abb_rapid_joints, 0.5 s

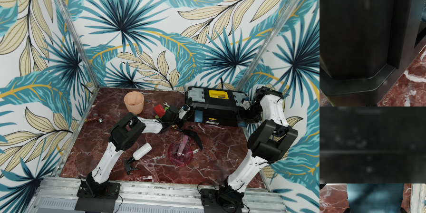R joints -24 114 108 -78 -1 -20, 370 -463 148, 8 -1 -100, -6 -100 1, 45. L joints -44 132 84 26 7 4, 438 -145 73, 57 -73 -39, -79 -62 0, 0. Camera -101 20 817, 64 1 -77, 6 -100 3
T_ROB_R: MoveAbsJ [-23.8,113.6,108.0,-78.5,-1.5,-20.1], vmax, fine, tool0;
T_ROB_R: g_MoveTo 44.8;
T_ROB_L: MoveAbsJ [-43.7,132.2,83.7,26.2,7.2,3.6], vmax, fine, tool0;
T_ROB_L: g_MoveTo 0.0;

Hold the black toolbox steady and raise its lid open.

T_ROB_R: MoveAbsJ [-24.7,110.6,112.4,-80.3,-4.3,-20.0], vmax, fine, tool0;
T_ROB_R: g_MoveTo 0.0;
T_ROB_L: MoveAbsJ [-43.6,132.5,84.0,26.2,7.0,3.5], vmax, fine, tool0;
